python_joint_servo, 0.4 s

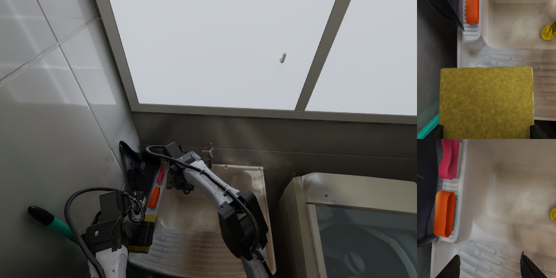R joints 40 120 106 -56 1 34, 374 134 390, 27 22 -93, 13 -97 -20, 54. L joints 22 48 52 -72 9 21, 171 223 437, 40 0 -92, 0 -100 0, 71. Camera -75 -8 1119, 70 4 -71, 6 -100 1
right.servo_j([0.701, 2.092, 1.848, -0.975, 0.016, 0.600])
right.gripper.move(0.054)
left.servo_j([0.379, 0.846, 0.911, -1.258, 0.154, 0.360])
left.gripper.move(0.071)

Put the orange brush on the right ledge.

right.servo_j([0.785, 2.525, 2.407, -1.075, -0.003, 0.680])
right.gripper.move(0.053)
left.servo_j([0.378, 0.836, 0.913, -1.250, 0.151, 0.353])
left.gripper.move(0.065)
